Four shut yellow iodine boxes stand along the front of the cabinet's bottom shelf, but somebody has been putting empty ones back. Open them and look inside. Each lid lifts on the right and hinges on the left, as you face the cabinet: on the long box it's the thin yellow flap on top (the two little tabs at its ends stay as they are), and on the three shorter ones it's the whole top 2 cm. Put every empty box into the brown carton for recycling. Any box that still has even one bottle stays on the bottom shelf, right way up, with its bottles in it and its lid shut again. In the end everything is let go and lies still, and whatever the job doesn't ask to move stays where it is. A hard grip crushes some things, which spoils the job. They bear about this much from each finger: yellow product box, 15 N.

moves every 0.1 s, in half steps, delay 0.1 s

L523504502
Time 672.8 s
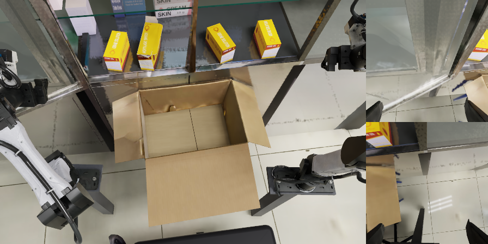C563 R621673382500590543600500500092 L397671366499557582600500501092

L544510504502502501500
L553510501
L544510498503486497500
L534512500503478497500
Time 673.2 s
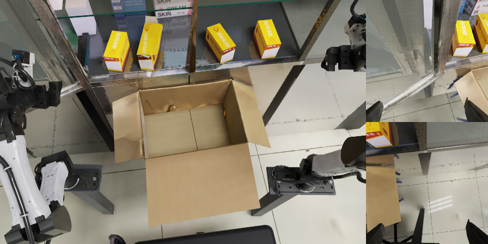C563 R621673382500590543600500500092 L408673367509556582599502488092

L522512504505470498500
L522508509508466497500
L525504514512462496500
L550506521514464497495
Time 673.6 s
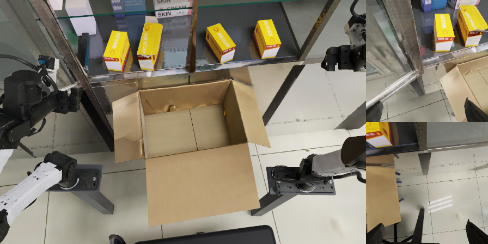C563 R621673382500590543600500500092 L422677366514558580598502482092

L572514530516464498495
L585520541521466495495
L592518550527468491500
L577520568533474491500
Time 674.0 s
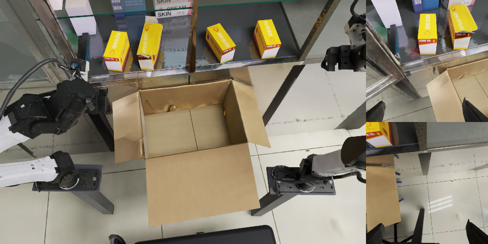C563 R621673382500590543600500500092 L440683370509555583599503487086

L563526582536478497500
L520534593534482507500
L487532600533482515500
L463534602528484522495
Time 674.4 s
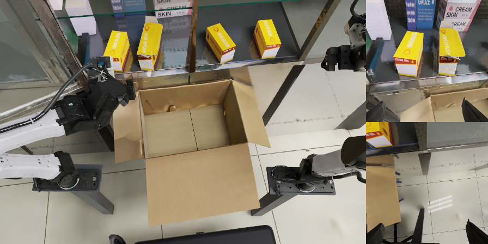C563 R621673382500590543600500500092 L453688385506537593600493497086

L462538599525488525495
L470538578516494525500
L482536559510500525500
L496520533504504519500
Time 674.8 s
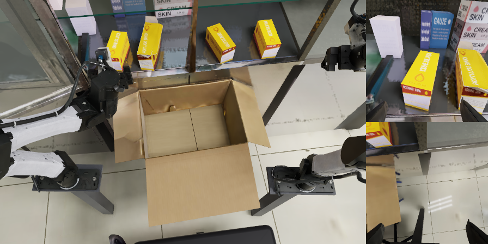C563 R621673382500590543600500500092 L447692401494520598600496507081

L501510513501506513500
L505502504499506508500
hold
hold
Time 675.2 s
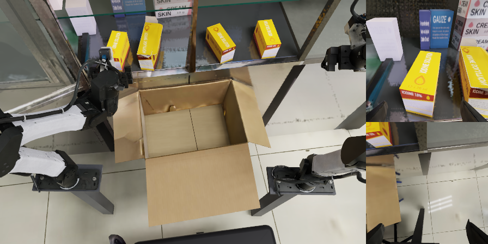C563 R621673382500590543600500500092 L447694403495519598600501505081

hold
hold
hold
hold
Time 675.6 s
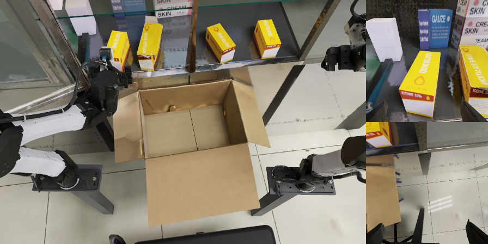C563 R621673382500590543600500500092 L447694404495520598600503504081

L491512512498492499500
L484528524494484498500
L483528539494484498500
L485508546498486493500
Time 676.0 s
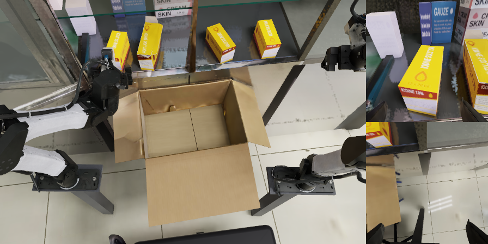C563 R621673382500590543600500500092 L445700406492524597600507507081

L492482548506490490500
L501474548509494488500
L507476533506498490495
L508480518505500491495
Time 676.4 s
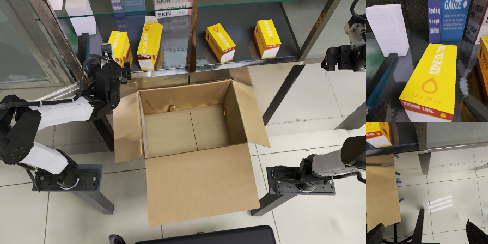C563 R621673382500590543600500500092 L442702412486525596599507513080

L509476510505500491495
L507478509505500491495
L507478509505500491495
L507478509505498493495
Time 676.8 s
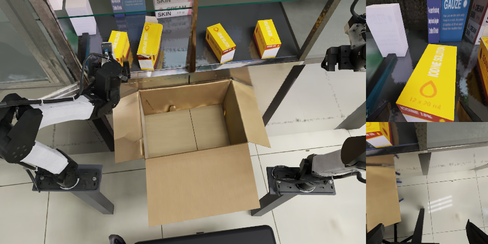C563 R621673382500590543600500500092 L443702413487525596599506512073

L506482507505498493495
L503492503503498497495
L502500501501500498495
L500500500500500500495
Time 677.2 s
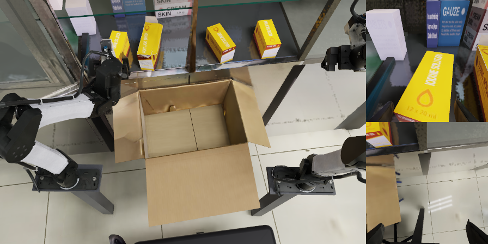C563 R621673382500590543600500500092 L444699414487524596599503512066

L500500500500500500495
L500500500500500500495
L502500501500500500495
L500500500500500500495
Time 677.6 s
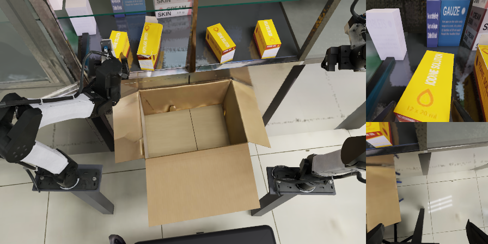C563 R621673382500590543600500500092 L444699414487524596599503513060

L500500500500500500495
L500500500500500500495
L500500500500500500507
L500500500
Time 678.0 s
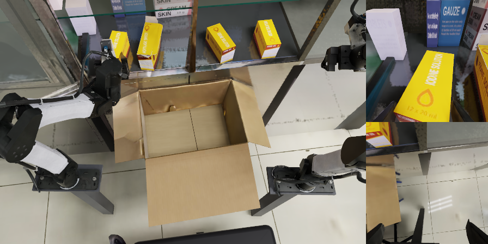C563 R621673382500590543600500500092 L444699414487524596599503513060

hold
hold
L502496501499496480500
L502490501495492462500
L502486501494488442500
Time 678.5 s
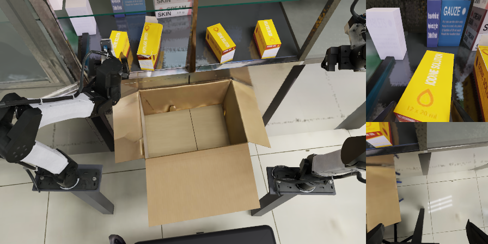C563 R621673382500590543600500500092 L444699414487525596599500514060

L499484497497484430500
L499484497500482421500
L497484497501482419500
L497486497502486422500
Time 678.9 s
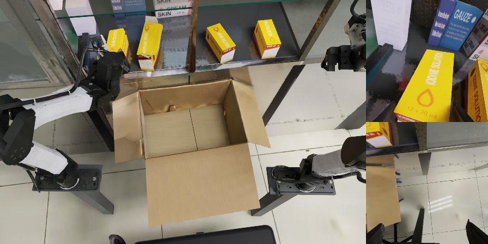C563 R621673382500590543600500500092 L444698414487532594593472523060

L497488497502490428500
L500492496500496449500
L501494496501500468500
L504496495500502483500
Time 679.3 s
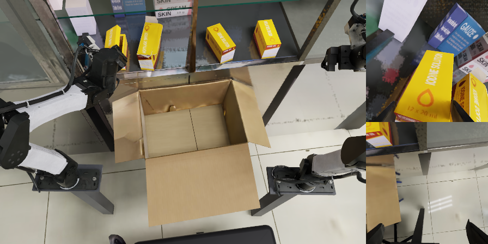C563 R621673382500590543600500500092 L442696414491535593578445528060

L504498495499502491500
L504498495500504494500
L504498495500504496500
L504498495
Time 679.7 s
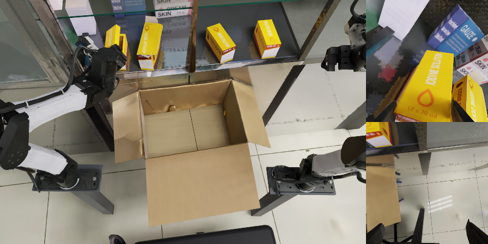C563 R621673382500590543600500500092 L443696414492535593576441529060

L501498496
hold
hold
L496500499
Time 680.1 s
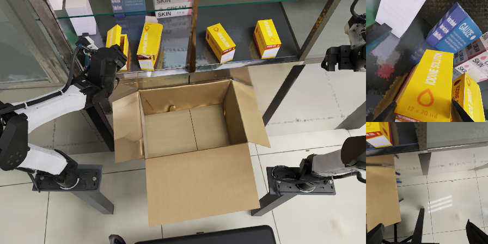C563 R621673382500590543600500500092 L443696414494536593575440528060

L496500499
L494500498
L494500498499498502530
L496502499499498502530
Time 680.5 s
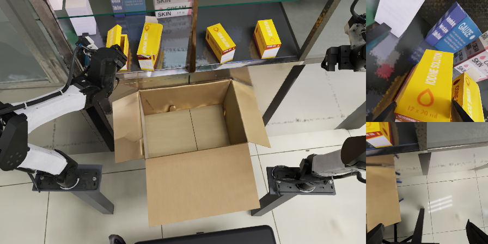C563 R621673382500590543600500500092 L444696414495536593575440527067

L496504499499498502516
L497508501
L497508501
L497508501
L497508501
L497508501
L500504496497506518500
L504502491495514536500
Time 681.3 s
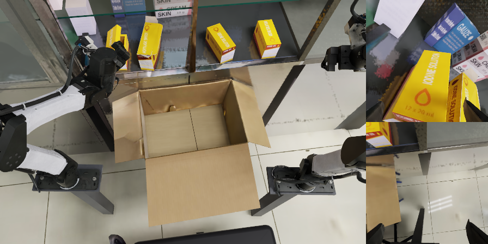C563 R621673382500590543600500500092 L444695414495535593575440527089

L508498486493522551500
L510488485495526558500
L514480486496530561500
L518474486498534561500
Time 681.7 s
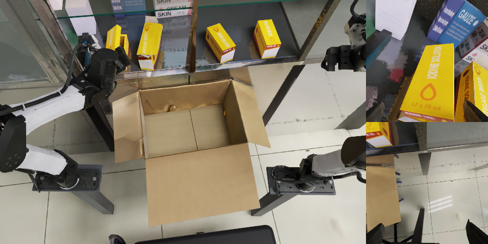C563 R621673382500590543600500500092 L443697412494539592589461522089

L521470489498534561500
L524468492499536559500
L527466496501536558500
L529462498501538558500
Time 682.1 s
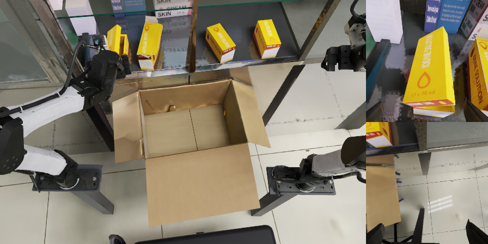C563 R621673382500590543600500500092 L444699410495543590599493509089

L529464498499538558500
L530464501499538558500
L529466503502536552500
L529470503501534548500
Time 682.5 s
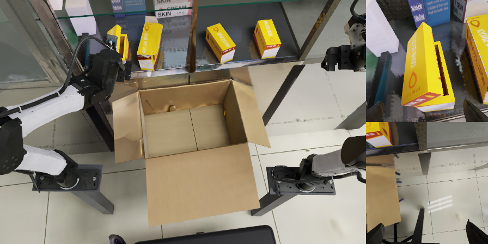C563 R621673382500590543600500500092 L445698409495545589597524493089

L526474504500526532500
L525474503502518516500
L524474505503512503500
L522476504503510499500
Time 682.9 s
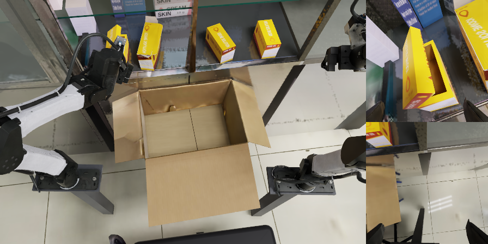C563 R621673382500590543600500500092 L446697409496546589590541483089

L522476504503508497500
L522476504504508495500
L518482505503506497500
L512490502
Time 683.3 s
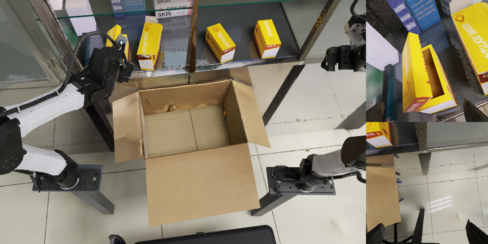C563 R621673382500590543600500500092 L448695409498545589589541482089

L508496501
L504500501
hold
hold
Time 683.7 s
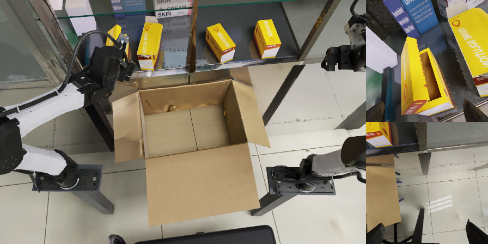C563 R621673382500590543600500500092 L449694410499544590589541480089

hold
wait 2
L494502510493494480500
L490506520482488463500
L489514528472484444500
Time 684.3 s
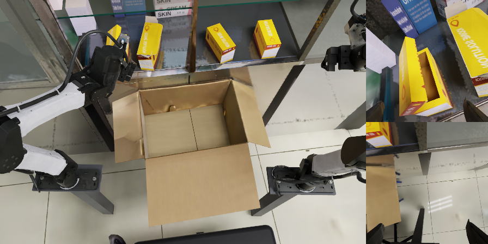C563 R621673382500590543600500500092 L449695410500547589590538480089

L487520534468480432500
L495540530468482443500
L502556522469488458500
L506562513473494475494
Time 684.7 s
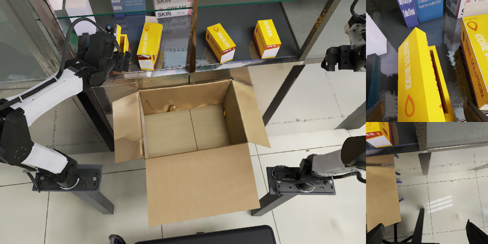C563 R621673382500590543600500500092 L446699416505559581598512485089

L503556510476496484494
L500530504485496490500
L497512501492496493500
L496500500498496495500
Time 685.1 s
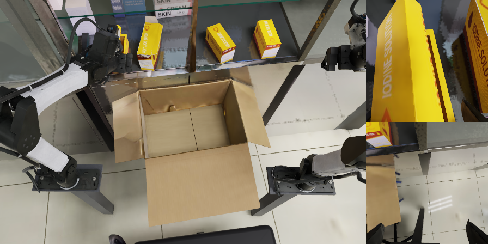C563 R621673382500590543600500500092 L448707417509567573599504485084

L493500502499496497500
L491500501
L491500501
L494500500
L494500500
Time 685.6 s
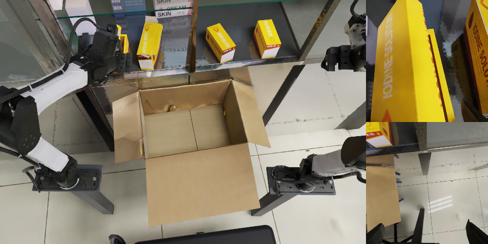C563 R621673382500590543600500500092 L447707417509568573599503486084

hold
hold
hold
hold
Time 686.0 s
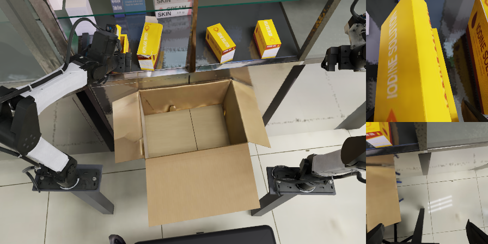C563 R621673382500590543600500500092 L447707417508568573599502487084

hold
L501498498500500500466
L501498498500500500466
L500498500501500498483
L502498501500500500492
